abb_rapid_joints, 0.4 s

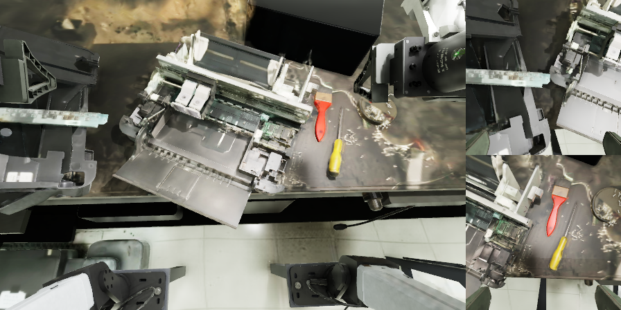R joints -6 76 92 -79 -5 -6, 285 -246 284, 45 3 -89, 2 -100 -2, 87. L joints 18 77 94 -78 11 17, 289 288 298, 52 -4 -85, -5 -100 1, 92. Camera 59 0 553, 40 -3 -92, -3 -100 2
T_ROB_R: MoveAbsJ [-6.0,75.9,92.3,-79.4,-4.5,-5.6], vmax, fine, tool0;
T_ROB_R: g_MoveTo 87.3;
T_ROB_L: MoveAbsJ [17.7,76.9,94.3,-77.7,11.2,17.2], vmax, fine, tool0;
T_ROB_L: g_MoveTo 92.2;

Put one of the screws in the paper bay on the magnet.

T_ROB_R: MoveAbsJ [25.3,74.2,77.7,-64.5,13.1,33.5], vmax, fine, tool0;
T_ROB_R: g_MoveTo 59.7;
T_ROB_L: MoveAbsJ [26.1,84.7,91.1,-69.2,27.1,40.6], vmax, fine, tool0;
